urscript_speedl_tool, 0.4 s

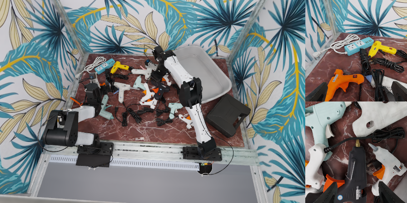R 31 860 651, -19 97 16, 59 -2 81, 63. L -333 809 576, -16 31 94, 99 -2 17, 92. Camera 951, 0 88 48, 100 0 0

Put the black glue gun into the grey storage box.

speedl(in_tool([-0.023, -0.011, 0.112, 0.07, -0.14, 0.00]), a=5) # right
rq_move(83) # right
speedl(in_tool([0.000, 0.000, 0.000, 0.00, 0.00, 0.00]), a=5) # left
rq_move(0) # left
